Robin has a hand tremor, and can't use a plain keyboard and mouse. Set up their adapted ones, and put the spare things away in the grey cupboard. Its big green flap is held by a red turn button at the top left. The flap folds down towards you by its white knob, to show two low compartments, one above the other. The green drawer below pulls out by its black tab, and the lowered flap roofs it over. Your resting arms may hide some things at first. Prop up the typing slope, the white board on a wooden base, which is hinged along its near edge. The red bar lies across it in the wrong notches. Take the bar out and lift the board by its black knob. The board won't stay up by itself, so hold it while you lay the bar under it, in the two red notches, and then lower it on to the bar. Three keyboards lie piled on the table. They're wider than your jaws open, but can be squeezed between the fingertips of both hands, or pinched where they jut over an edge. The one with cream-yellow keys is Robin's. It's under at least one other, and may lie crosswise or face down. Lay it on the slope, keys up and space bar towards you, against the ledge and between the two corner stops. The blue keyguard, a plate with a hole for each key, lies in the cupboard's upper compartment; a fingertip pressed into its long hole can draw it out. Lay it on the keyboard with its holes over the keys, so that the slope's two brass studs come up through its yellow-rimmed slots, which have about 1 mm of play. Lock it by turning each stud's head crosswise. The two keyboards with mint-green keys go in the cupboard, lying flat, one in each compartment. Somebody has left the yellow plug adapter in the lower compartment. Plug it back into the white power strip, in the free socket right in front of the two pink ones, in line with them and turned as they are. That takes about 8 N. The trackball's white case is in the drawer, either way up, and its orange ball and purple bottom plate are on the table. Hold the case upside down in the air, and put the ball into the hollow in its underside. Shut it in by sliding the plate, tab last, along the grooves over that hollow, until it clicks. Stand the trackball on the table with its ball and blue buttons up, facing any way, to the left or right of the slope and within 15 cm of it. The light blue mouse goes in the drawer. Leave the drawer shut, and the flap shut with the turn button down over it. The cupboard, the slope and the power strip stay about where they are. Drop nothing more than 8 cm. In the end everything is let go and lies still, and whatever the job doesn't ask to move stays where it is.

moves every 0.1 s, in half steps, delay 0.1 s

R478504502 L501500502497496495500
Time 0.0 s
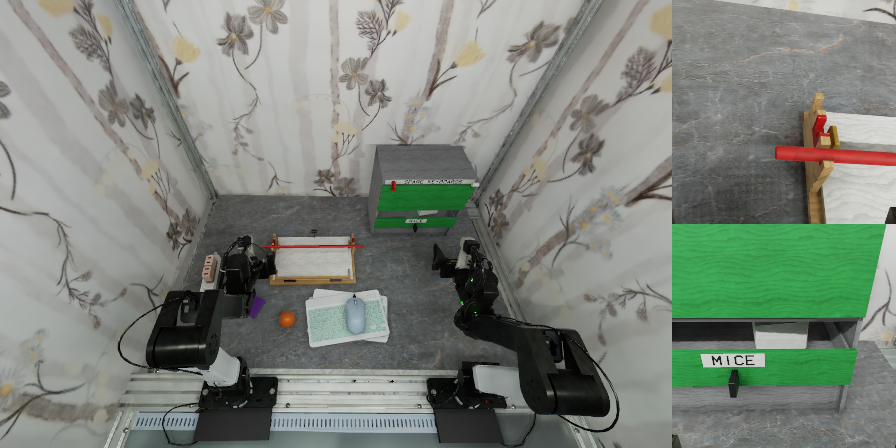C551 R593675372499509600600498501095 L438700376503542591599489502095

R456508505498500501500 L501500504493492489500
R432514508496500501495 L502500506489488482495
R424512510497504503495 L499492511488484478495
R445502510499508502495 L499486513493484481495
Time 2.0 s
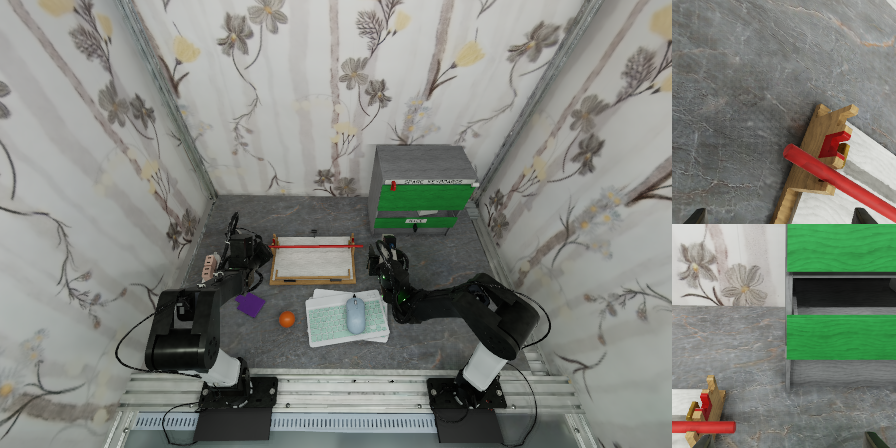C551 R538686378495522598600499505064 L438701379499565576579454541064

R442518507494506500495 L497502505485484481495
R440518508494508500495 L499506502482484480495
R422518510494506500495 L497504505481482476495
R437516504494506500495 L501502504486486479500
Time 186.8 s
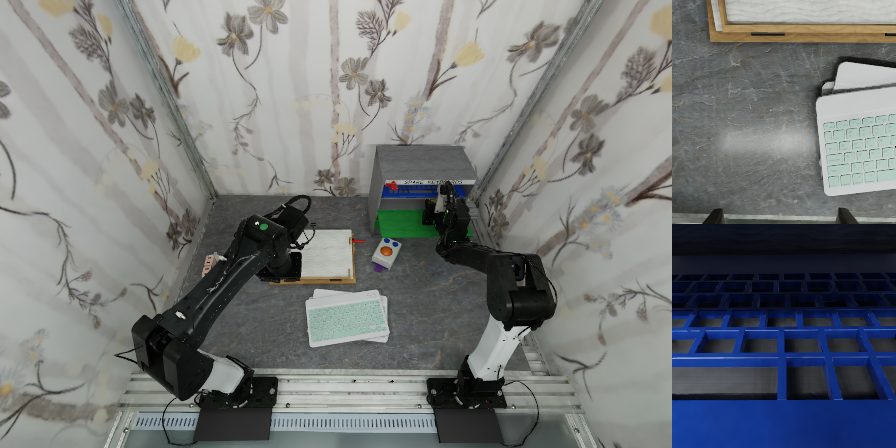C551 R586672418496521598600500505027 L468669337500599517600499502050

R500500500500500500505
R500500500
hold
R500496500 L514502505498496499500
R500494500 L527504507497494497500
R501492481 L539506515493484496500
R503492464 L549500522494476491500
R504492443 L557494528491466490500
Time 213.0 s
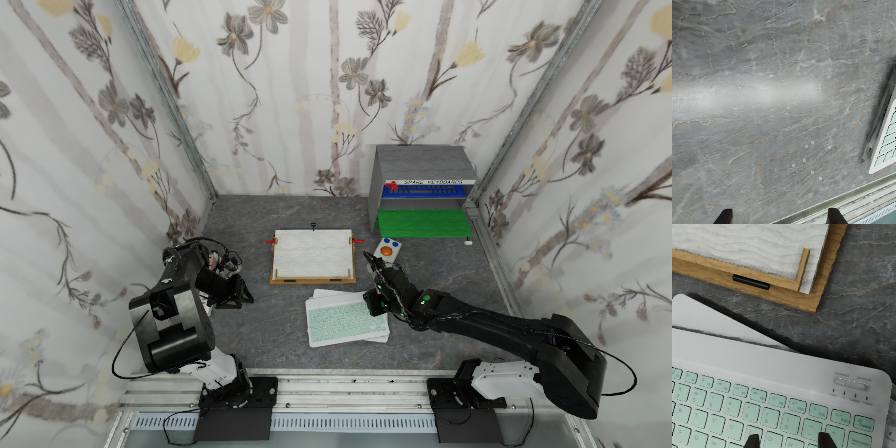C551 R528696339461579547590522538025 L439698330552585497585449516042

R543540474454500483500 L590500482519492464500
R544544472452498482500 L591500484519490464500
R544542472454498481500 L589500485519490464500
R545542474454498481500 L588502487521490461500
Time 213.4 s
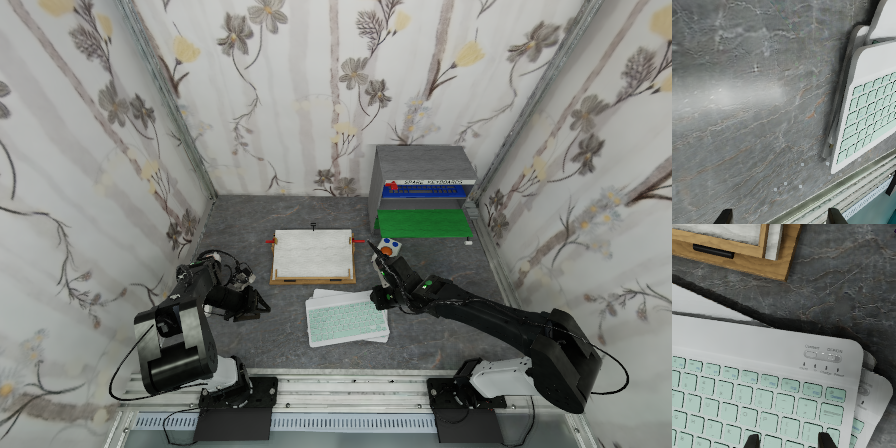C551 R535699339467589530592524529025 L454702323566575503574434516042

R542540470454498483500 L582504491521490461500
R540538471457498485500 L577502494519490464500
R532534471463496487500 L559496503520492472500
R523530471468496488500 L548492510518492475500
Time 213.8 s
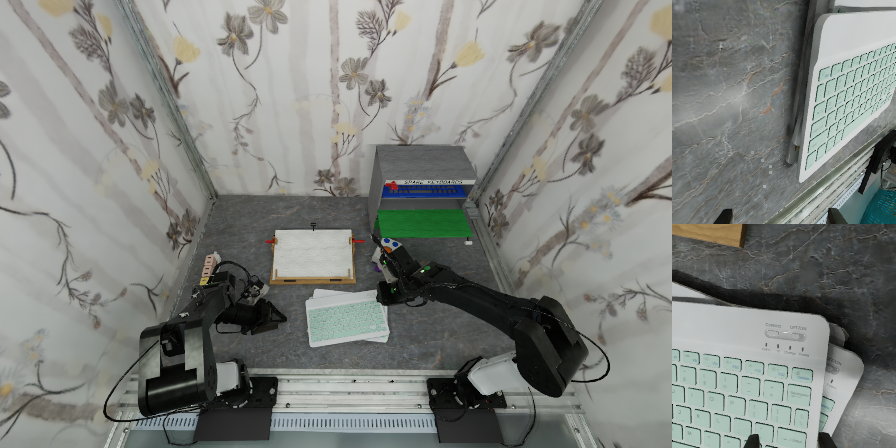C551 R539702339472594517594524524025 L465705319576565507564424516042

R518528473472496489500 L541494514517492477500
R516528475475496490500 L539496508515494478500
R517526477477498492500 L533496508513496480500
R515524479479498491500 L527492509514496484500
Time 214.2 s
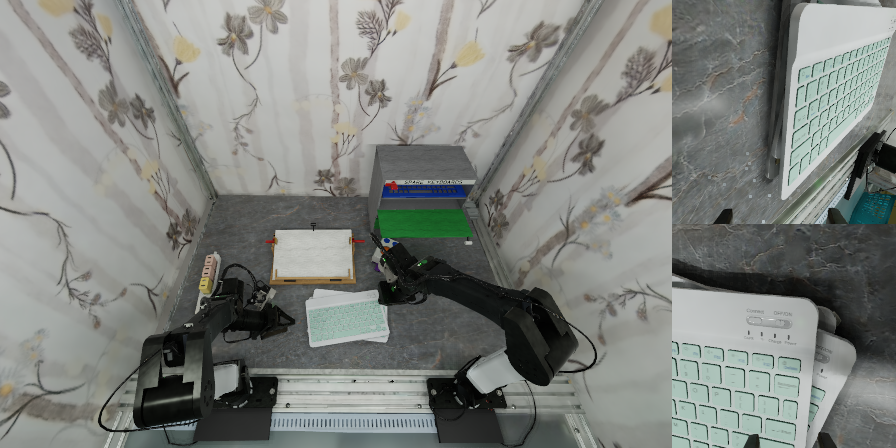C551 R541705338474596508595523522025 L471707318580558511557419515042

R513520480480498493500 L523490510515498486500
R509520481480498493500 L521490509513498486500
R509522481479498491500 L521492509513498486500
R507524480479498491500 L520496505511498487500
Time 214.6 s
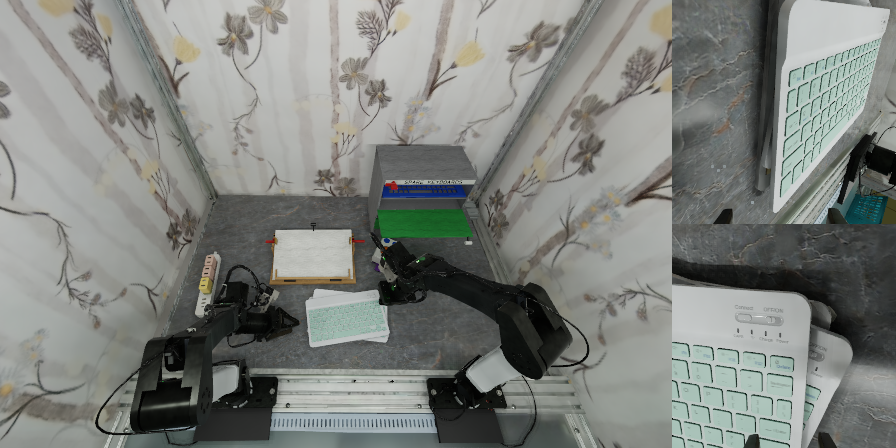C551 R541706338475597504595523521025 L474708318583555513553416514042

R507522480480498493500 L516494506512500489500
R509518479483498492500 L511488510512500491500
R511514479486498493500 L507484511512500491500
R511514480488498493500 L507486504509502494500
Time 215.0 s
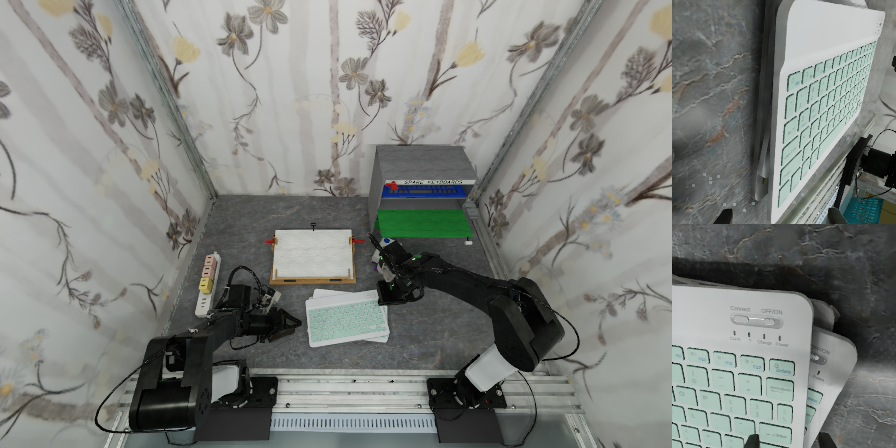C551 R541707337476597500595523520025 L475709318584552515551415514042

R511514480488498495500 L506488500507502494500
R511514480488498495500 L506490498507502494500
R510512483488498495500 L504490501507502494500
R507510488491498496500 L504492501505502497500
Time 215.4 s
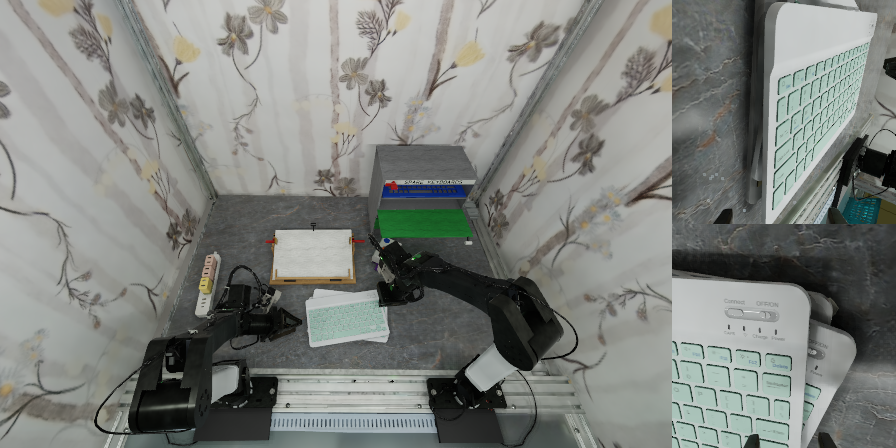C551 R542708336478597498595522520025 L476708318585551516549414512042

R504504493 L502494501
hold
hold
R497498503
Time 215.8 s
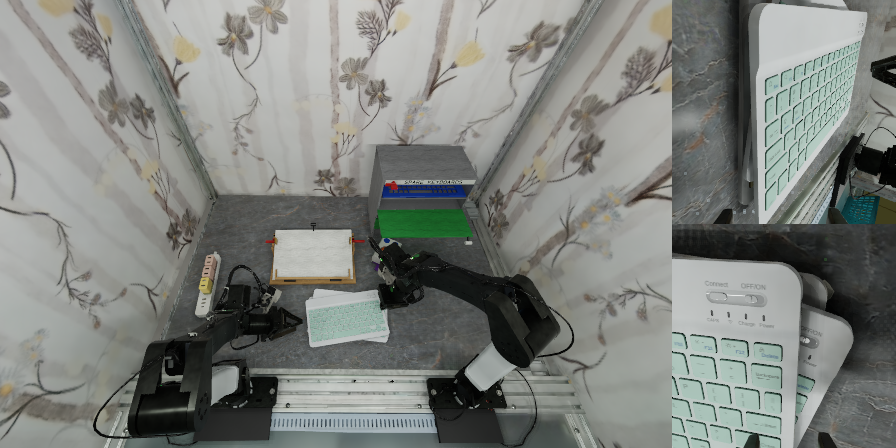C551 R543709335479598494596522520025 L476707319586549517548413510042

R499498502
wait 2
R498508501502502499500 L505512503501504496500
R498516499501502498500 L510522506502506491500
R497524497501504496500 L515530509503510487500
R498532494500506494500 L518528512507512486500
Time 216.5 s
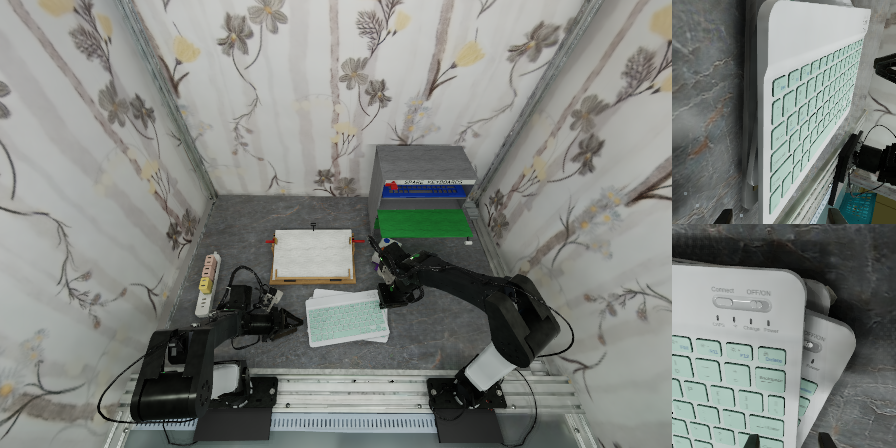C551 R542709335478598495596522520025 L477710318587547514546412512042

R502540491500506492500 L520520520513510486500
R503542487500506492500 L520514520515510488500
R506534490500504492500 L522506519514506490500
R506524492500504494500 L521502517511502493500
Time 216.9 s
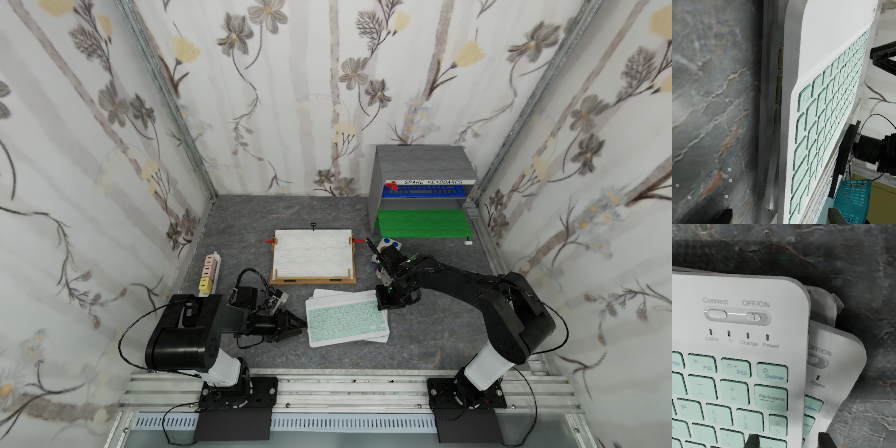C551 R541713335479598495596522518025 L480714319590542509541409509042

R498518494502502493500 L514502513506500498500
R493516489500502494500 L505502511
R488516487500502494500 L499502511
R485514490500502494500 L498504507
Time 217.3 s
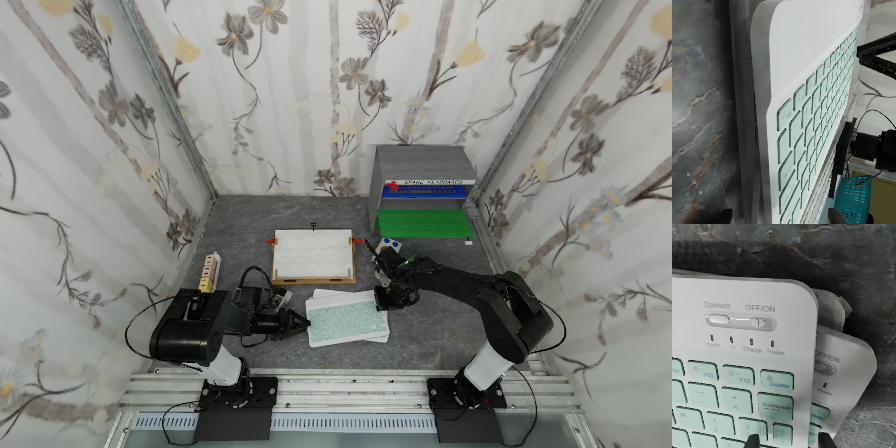C551 R540714335479598495596521518025 L482714320591539509539408505042

R486512493500504494500 L498504507
R482510496 L498504507
R483506498 L499504504
R481504499 L499504504
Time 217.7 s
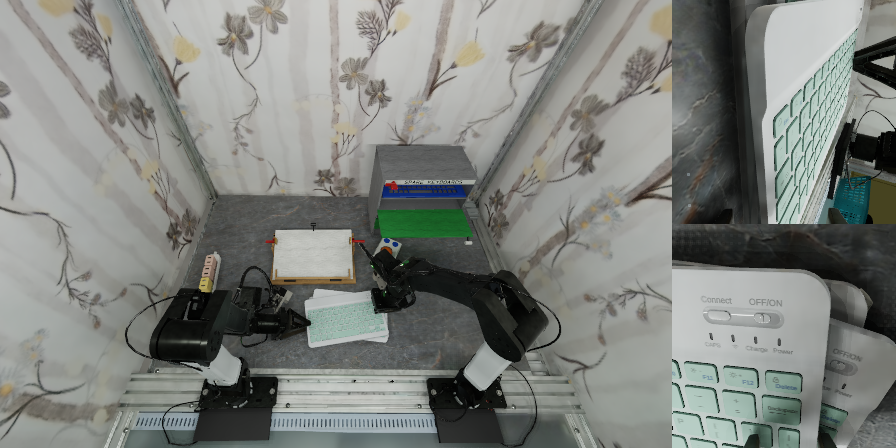C551 R538715333482598495597519517025 L482714320591539510539408505042

R481504499 L499504504
R483504498 L499504504
R485504500 L499502502
R492504500
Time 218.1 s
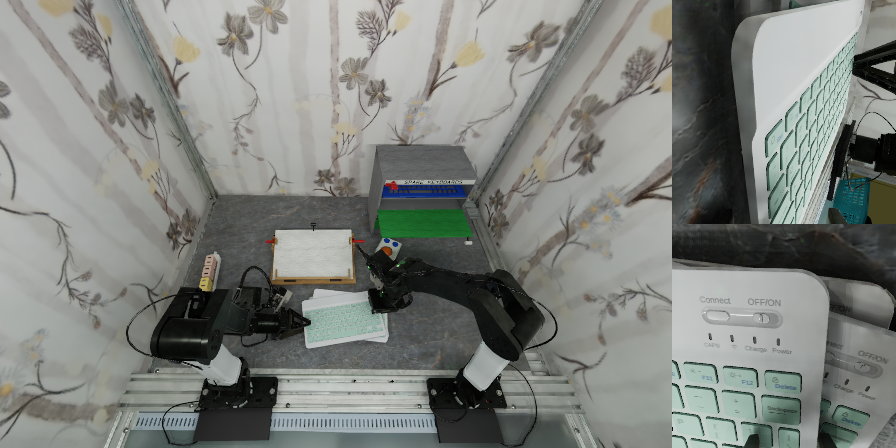C551 R537715333482598495597519517025 L482714320591539510539408506042

R494504502
R494504502
R494504502
R494504502
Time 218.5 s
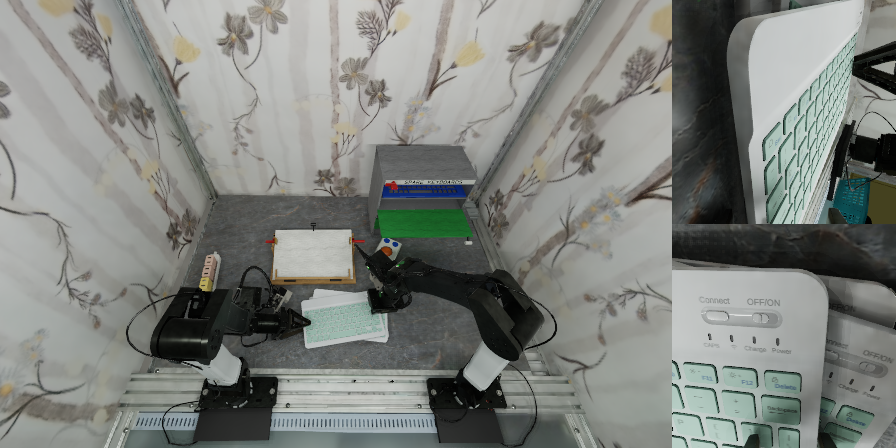C551 R536715333482598495597519517025 L482714320591539510539408506042

R496504501
hold
hold
hold
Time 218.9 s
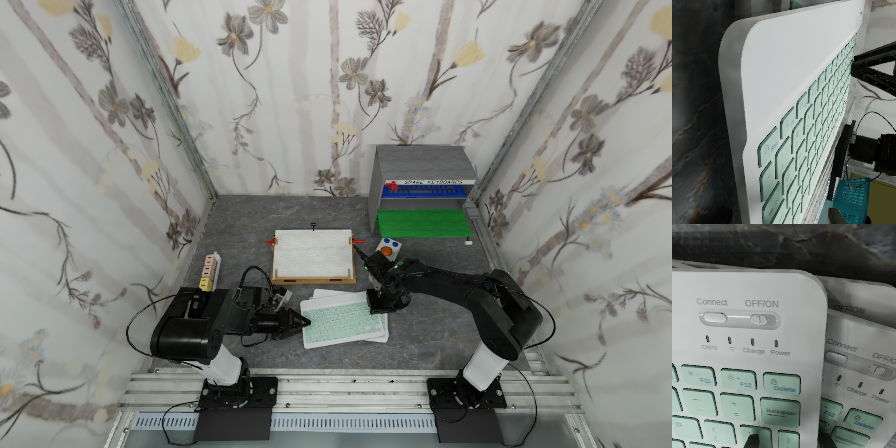C551 R535715333482598495597518516025 L482714320591539510539408506042

hold
R500502500 L499494502501498498500
R502500499 L499484502502498493500
L499476502503500487500
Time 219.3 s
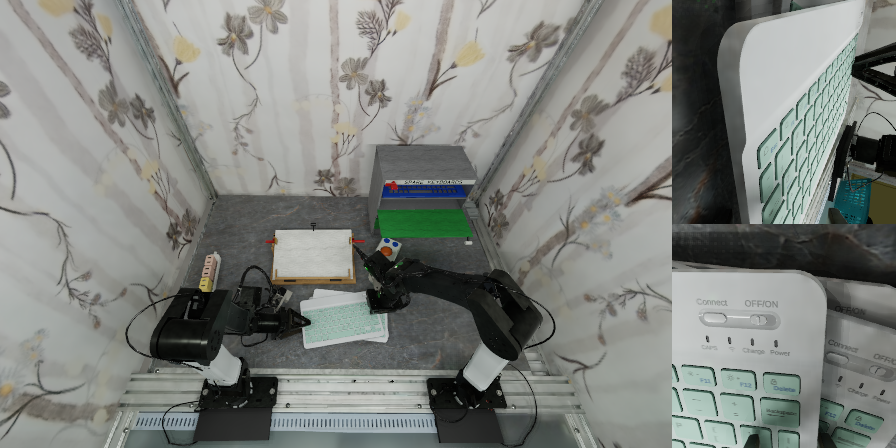C551 R535715333482598495597518516025 L482714321591540510540408505042

R502500501 L502470499502500483500
R504498501 L511466495499502473492
R504498501 L519460495501504465492
R506498500 L525458493503504456488
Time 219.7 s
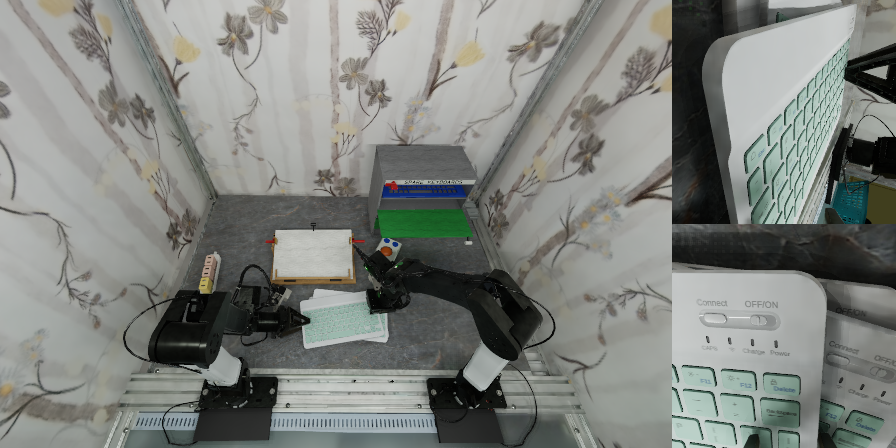C551 R535715333482598496597518516025 L482713322592538513537407506035

R506498498 L533452491505508447492
R506498498 L528448495511510454495
R506498498 L522442498518512464500
R505500497 L515452494514512476473
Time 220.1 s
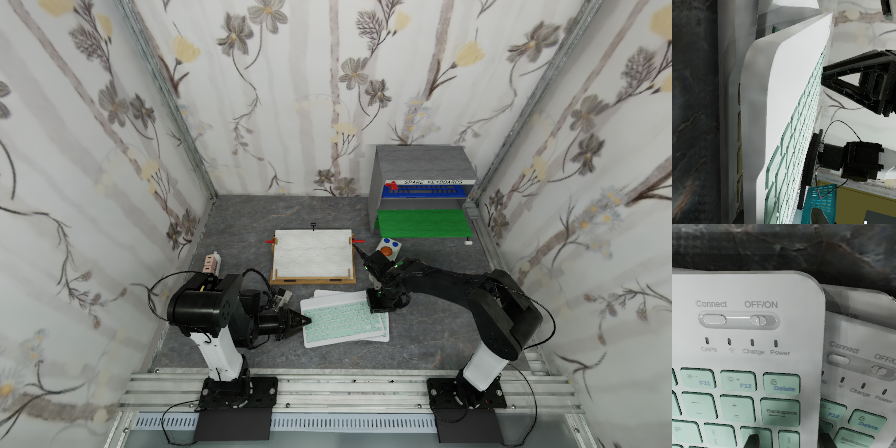C551 R536715334483598497597517516025 L484713322596525515524403510027

R503500497 L510458491512512482474
R503502495 L509466485509512485490
R503502495 L506484484502510491493
R503504495 L504490482502508493493
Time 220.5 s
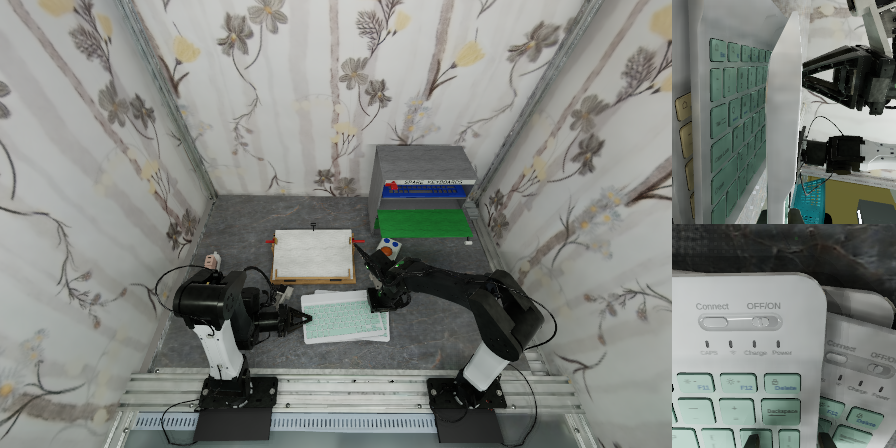C551 R536714334483598497597518516025 L485708323597518515517402504008

R503504495 L504492482500508494494
R518484499 L504494482501508496494
R537462501 L504494484501508496494
R557452504 L504484484501508496494
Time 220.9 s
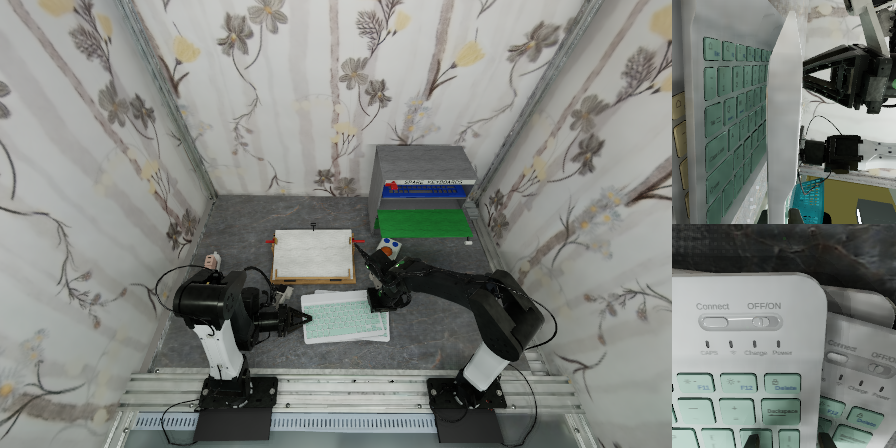C551 R537714334482598496597518517025 L486707323598517513516401504007

R566444507 L502478491
R561446505 L498472501
R551456499 L497472505
R540464496500494500500 L497478505
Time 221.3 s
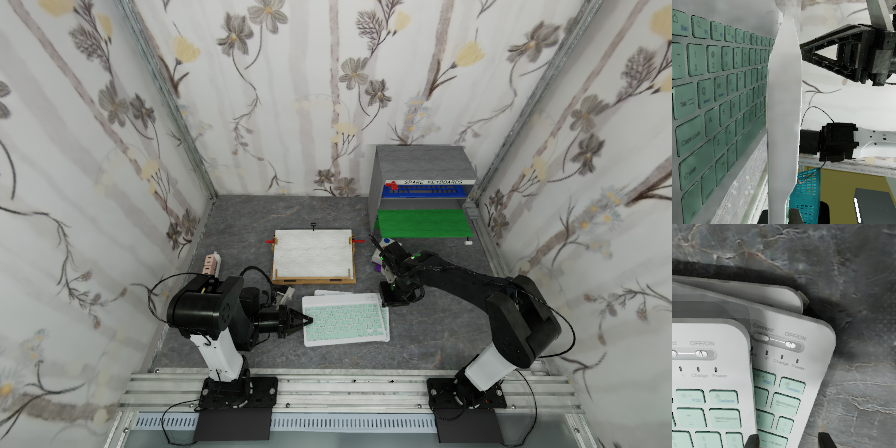C551 R545708336482598497597518515025 L486705321598516511515401502007

R530470496 L497486505
R517474495 L497484511
R509478496 L498482515
R505482497 L497476521
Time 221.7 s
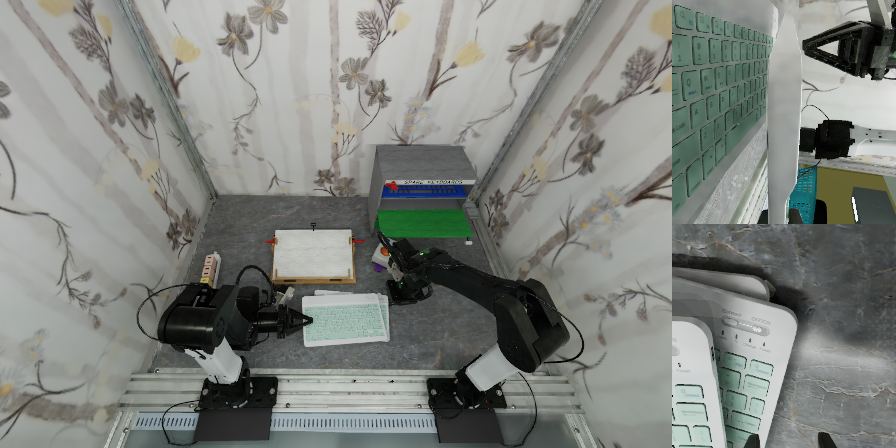C551 R549707336483598496597518516025 L486703320598516510515401504007

R504482499 L496474526
R504482499 L496474526
R502482499 L496474524
R500488500 L497478519
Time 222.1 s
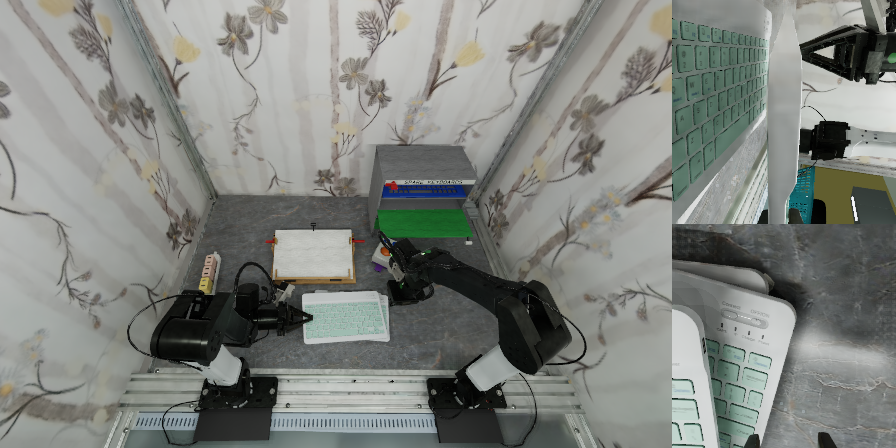C551 R550705336483598496597518517025 L486701321598516510516401504007

R499492502 L496482518
R499498502 L496486518
L496486518
L497486519508498498494
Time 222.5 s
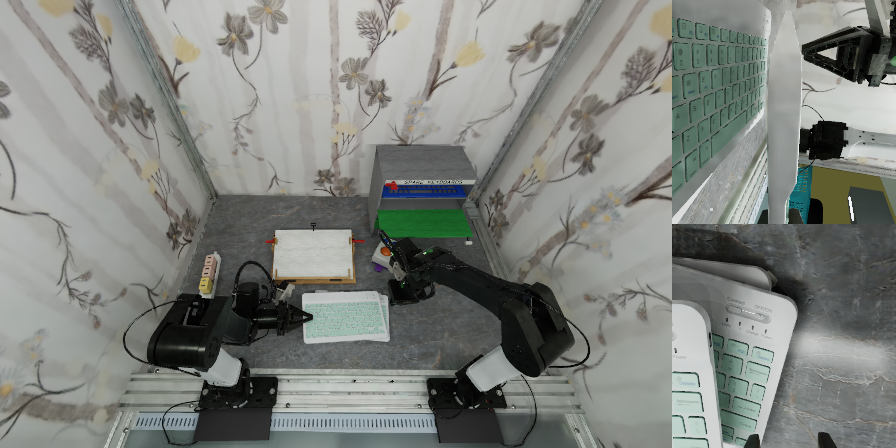C551 R550704336482598496597518517025 L486700321598516510516401506007

L497484519508498498494
L498486517508498498494
L499490513
L498492507
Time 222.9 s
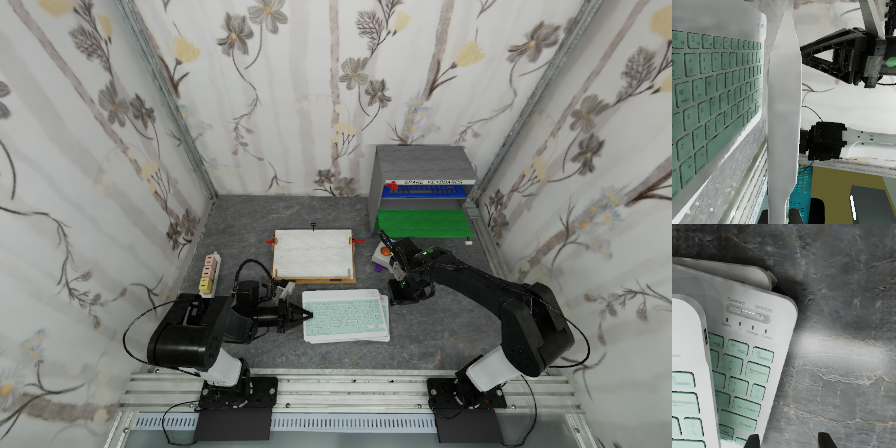C551 R550704336482598496597518517025 L486699323598515510515401504007

L497496505
L497498503
hold
hold
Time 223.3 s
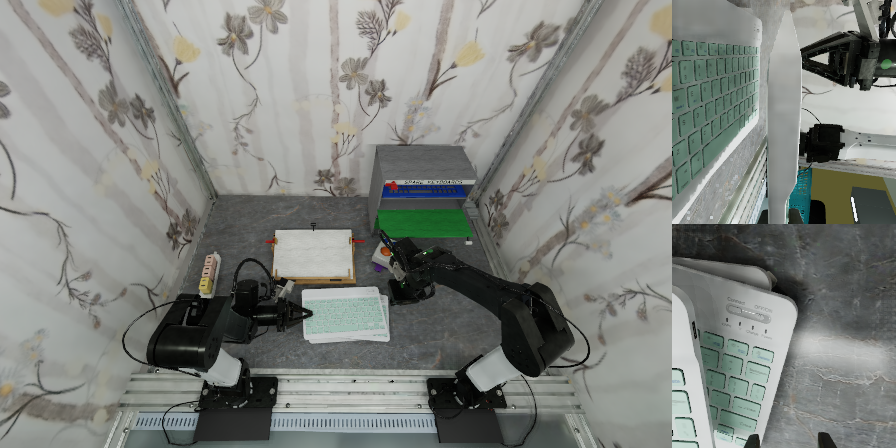C551 R550704336482598496597518517025 L486698323598515511515401503007

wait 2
R508498500501508502495
R517494502503514505495
R527488501504524509495 L495482505
R536488497507532513500 L489464513502498499494
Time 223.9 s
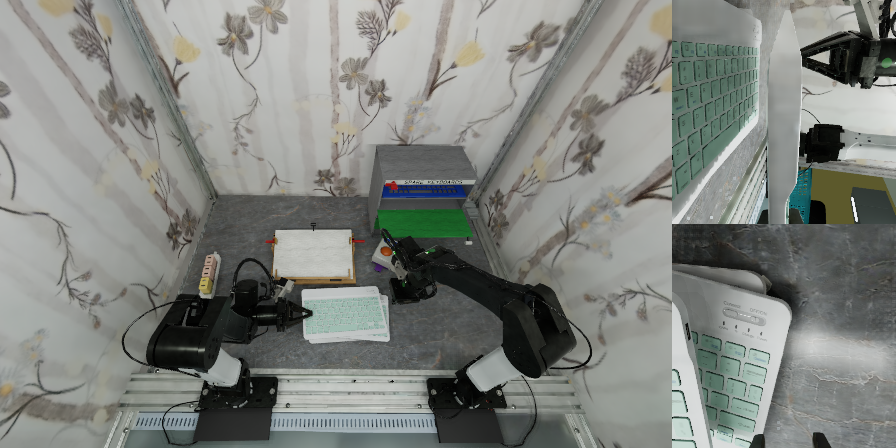C551 R551703337481598498597519514020 L486698324598515511515401503007

R541486498508540516495 L487440522504496499494
R543484499511546518500 L490432525499496498494
R527490501508534514500 L495460512491498498494
R524490504507532513500 L507462517487498497494
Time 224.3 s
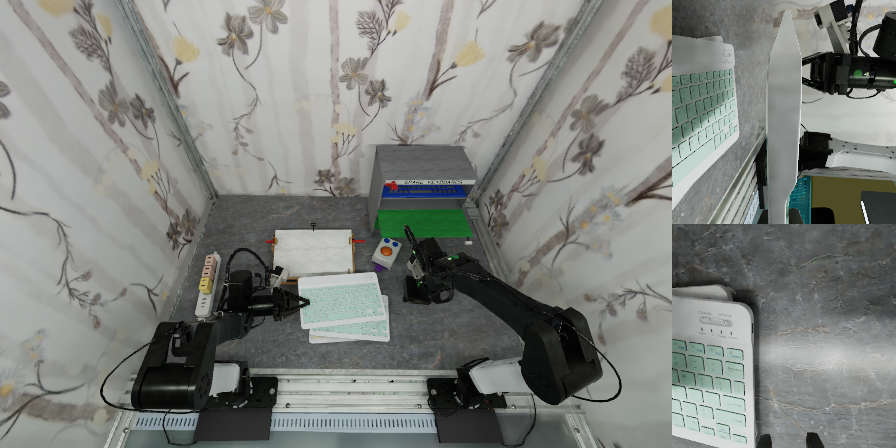C551 R559699337474596508596526496016 L484687329598513514514401494007

R522490507506532515500 L515460525486498495494
R523494502505532513500 L518454530491496496494
R528488503508534514494 L531444546501494498494
R524486506508534514494 L543444555505492497494
